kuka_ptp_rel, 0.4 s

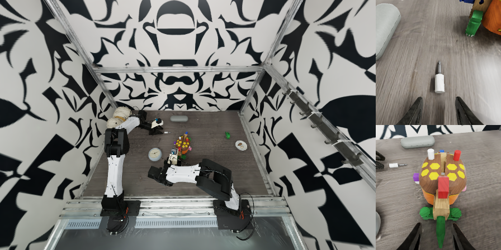R joints 72 115 74 -42 61 82, 257 8 81, 84 -21 -50, -24 -97 1, 38. L joints -3 145 118 -51 51 78, 505 145 33, 6 -78 -62, -100 -8 0, 41. Camera -54 -57 801, 63 -1 -78, -1 -100 1

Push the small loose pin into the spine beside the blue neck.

R: PTP_REL {A1 -1.10, A2 0.69, A3 -0.53, A4 1.46, A5 0.38, A6 -0.14}
R: GRIP(39.2)
L: PTP_REL {A1 -1.03, A2 1.15, A3 -0.10, A4 2.31, A5 -0.21, A6 -1.44}
L: GRIP(40.1)
